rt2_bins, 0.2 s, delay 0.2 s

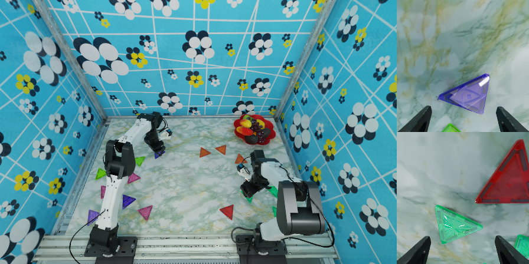R 223 -310 35, -1 0 -100, 54 -84 -1, 77. L 468 187 29, -3 1 -100, -74 -67 2, 78. Camera -116 -49 898, 64 -1 -77, -1 -100 0

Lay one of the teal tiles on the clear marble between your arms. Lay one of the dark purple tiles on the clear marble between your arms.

0 128 128 124 128 128 128 42 128 128 125 128 128 128 43
